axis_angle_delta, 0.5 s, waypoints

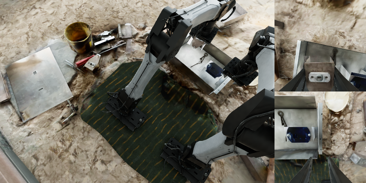R 360 -111 127, 18 -3 -98, -14 -99 0, 40. L 492 106 97, 30 4 -95, 8 -100 -2, 60. Camera -118 0 688, 29 25 -92, 65 -76 0

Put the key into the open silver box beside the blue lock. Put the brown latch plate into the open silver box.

right position: 0.1 0.0 0.1; rotation: 0.22 -0.94 0.27 0.2; gripper: 4.1
left position: 0.6 -0.1 -4.5; rotation: -0.32 0.90 -0.30 2.7; gripper: 1.8
